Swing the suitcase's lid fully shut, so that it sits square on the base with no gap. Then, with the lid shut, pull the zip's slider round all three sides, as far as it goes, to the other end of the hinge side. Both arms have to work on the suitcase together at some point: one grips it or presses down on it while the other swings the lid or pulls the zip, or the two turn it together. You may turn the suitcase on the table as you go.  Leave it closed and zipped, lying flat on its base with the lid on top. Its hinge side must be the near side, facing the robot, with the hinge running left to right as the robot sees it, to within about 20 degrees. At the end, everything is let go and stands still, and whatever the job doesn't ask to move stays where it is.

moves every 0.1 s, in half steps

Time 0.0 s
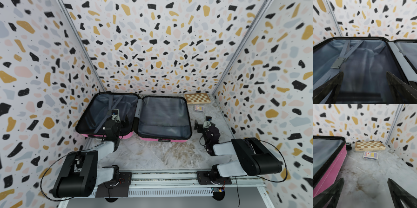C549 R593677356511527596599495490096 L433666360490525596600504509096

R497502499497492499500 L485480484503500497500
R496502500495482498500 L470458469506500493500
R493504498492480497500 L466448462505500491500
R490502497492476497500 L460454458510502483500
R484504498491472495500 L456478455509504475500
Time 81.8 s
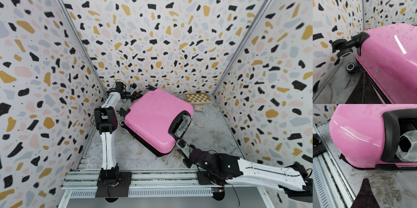C549 R536663296442565549563498577001 L471658404592528527528498404000

R557452525494484496507 L456454476499490513500
R556448534496484495505 L465434466500492515500
R531454518498482501500 L477436468503494512500
R521454522501478502509 L484436459501496513500
R520454533501478504509 L489442451497496514500
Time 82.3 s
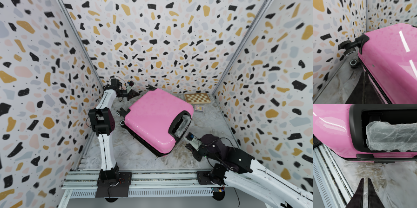C549 R549660303448574542562499578012 L466650401588536531534499406000

R534450560503484503506 L493444438494498517500
R515452543507482506500 L494458447494498513500
R509456544507476508509 L504464438493502514500
R510458552508474510509 L513472430489502515500
R526456576508480510505 L520474419485504517500
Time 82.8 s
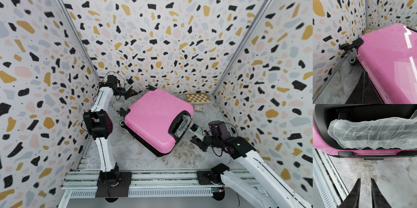C549 R558659313450579535561504579023 L465641393584544532536500407000

R511458560513480510500 L518478431488504513500
R510462558514476514508 L525478428488506513500
R516466562515476516508 L527486422486508514500
R529464583514478518500 L531490410482508516500
R517464569517480515500 L524490426485508512500
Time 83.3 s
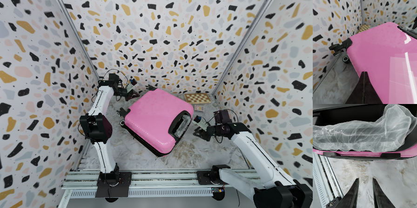C549 R565660325444579527556512582030 L471635381580553527533498406000

R515472565517478517507 L525490421486508514500
R520470567521478520507 L526492419486508514500
R532476586518480523500 L532494408485510517500
R524478570518484519500 L525494423488508513500
R518482568519482520506 L525496423488508513500
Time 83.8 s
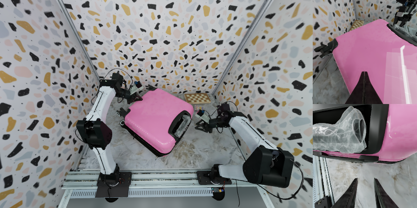C549 R572662336435573521547517586038 L477632369577561521529497404000

R519482570520480522506 L524504419484508515500
R528488588518482525500 L529510409481510516500
R521490569516486519500 L522506425484508513500
R515492565519484520500 L522508420484508513500
R511492571518484525500 L521512416482506514500
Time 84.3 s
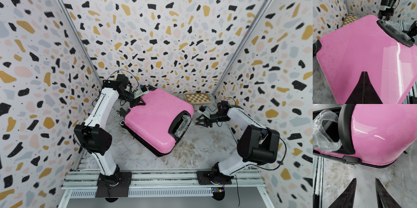C549 R576665349426565516537519591042 L483632358572568514524494403000

R518502588518484529500 L525516406481508516500
R513500566516488524500 L519510424484506513500
R505502561517488526500 L519514424484508513500
R496500566517486528500 L518522420482508516500
R496506581518486529500 L519530413480508519500
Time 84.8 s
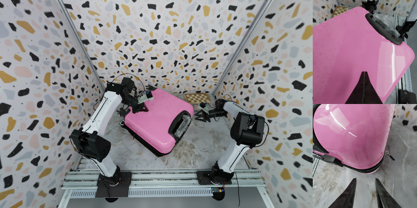C549 R578671362417554512526518595042 L488633345567574505519490402000

R496508562512490525500 L516522427482508516500
R491502547511492523500 L509520436484506513500
R488492539511494523500 L503522443485504512500
R487492544513494521500 L502526445485504512500
R488498539510496520500 L503522447487506510500
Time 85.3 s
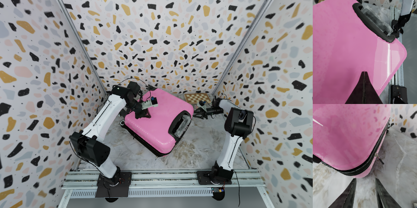C549 R578676371411545510519516597042 L492636337561579498515486402000

R487498531507496519500 L503516454488506509500
R484494526507496517500 L498516458488504509500
R485490523506496515500 L497514460488502507500
R485490523505498513500 L497514460488502507500
R487492522505498513500 L495512461488502507500
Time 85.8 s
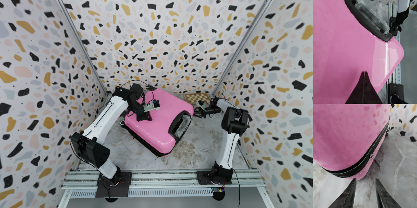C549 R577678375409540508515514598042 L494638333558581495514484402000

R487494522503498514500 L498512462490504506500
R490494519503500512500 L495510465490504506500
R492492512502500510500 L495510470491502504500
R492488507501500508500 L492508473491500504500
R492486507501500508500 L490508476493500503500
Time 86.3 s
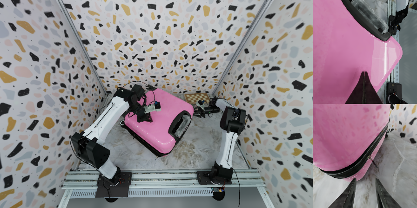C549 R577678377408538508514514598042 L494639331557582493513483402000

R493488509500502506500 L493506477493502503500
R492490507500502506500 L493506477493502503500
R494492507 L494504481494502502500
R496494506 L496502484
R500498504 L496500491
